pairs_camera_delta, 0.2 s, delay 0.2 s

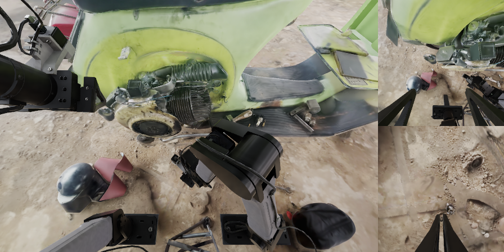R -6 234 670, -27 32 91, 58 -70 42, 7. L -251 -59 315, -2 3 100, 100 1 2, 92. Camera 747, 1 -51 -86

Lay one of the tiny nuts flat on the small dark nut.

R: position x=+7 y=-19 z=+3 rotation rx=+1.5 ry=-2.2 rz=+0.4 grip=-6 | L: position x=+0 y=+0 z=+0
